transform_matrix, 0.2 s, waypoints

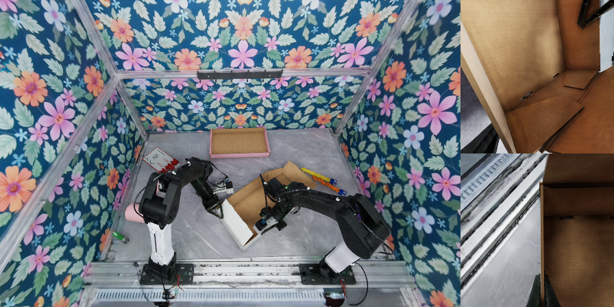R 143 -70 59, -42 51 -75, 79 61 -2, 4. L 222 110 70, -52 -52 -67, -69 -21 70, 78. Camera -107 50 910, 61 1 -79, 0 -100 -2
right matrix: -0.447 0.789 -0.420 0.143 0.600 0.613 0.514 -0.070 0.663 -0.022 -0.748 0.059; gripper: 0.004
left matrix: 0.505 -0.687 -0.522 0.222 -0.825 -0.208 -0.525 0.110 0.252 0.696 -0.672 0.070; gripper: 0.078

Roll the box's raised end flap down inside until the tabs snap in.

right matrix: -0.475 0.786 -0.396 0.149 0.602 0.618 0.505 -0.069 0.642 0.002 -0.767 0.051; gripper: 0.000
left matrix: 0.387 -0.729 -0.564 0.213 -0.865 -0.075 -0.496 0.104 0.319 0.680 -0.660 0.081; gripper: 0.079
